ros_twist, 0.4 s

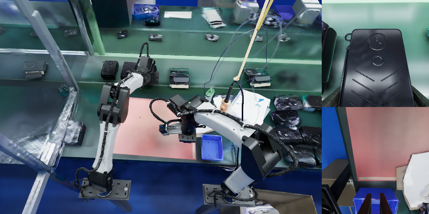R 202 -74 104, -1 -1 -100, 100 -3 -1, 12. L 603 126 44, 68 -5 -73, -5 -100 2, 87. Camera -164 23 891, 56 2 -83, 5 -100 1

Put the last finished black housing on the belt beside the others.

right_twist: {linear: {x: 0.000, y: 0.000, z: 0.000}, angular: {x: 0.00, y: 0.00, z: 0.00}}
right_gripper: {position: 0.012}
left_twist: {linear: {x: -0.002, y: 0.000, z: -0.008}, angular: {x: 0.01, y: 0.02, z: 0.03}}
left_gripper: {position: 0.081}
